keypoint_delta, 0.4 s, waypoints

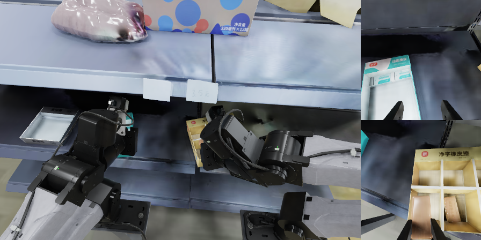R 90 470 288, -25 73 63, 96 9 27, 23. L -143 461 338, 11 55 83, 99 0 -13, 49. Camera 574, 2 77 64, 100 -2 0

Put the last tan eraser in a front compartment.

R494499500517504504507502496 L500499500503502500494501501
